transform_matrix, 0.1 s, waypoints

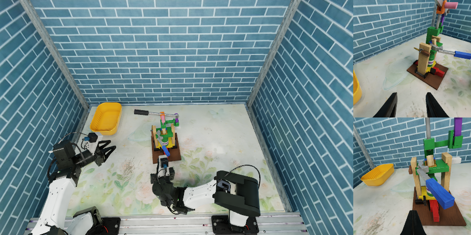R 235 30 165, 96 24 -12, 22 -96 -16, 0. L 288 246 225, 68 -68 -27, -70 -71 1, 40. Camera -126 -45 914, 64 -1 -77, -2 -100 0
right matrix: 0.155 0.221 0.963 0.235 -0.130 -0.962 0.242 0.030 0.979 -0.163 -0.120 0.165; gripper: 0.000
left matrix: 0.200 -0.703 0.683 0.288 -0.179 -0.711 -0.680 0.246 0.963 0.014 -0.268 0.225; gripper: 0.040

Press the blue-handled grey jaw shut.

right matrix: 0.145 0.212 0.966 0.253 -0.180 -0.955 0.237 0.023 0.973 -0.208 -0.100 0.169
left matrix: 0.202 -0.700 0.685 0.287 -0.182 -0.714 -0.676 0.246 0.962 0.012 -0.272 0.224; gripper: 0.041
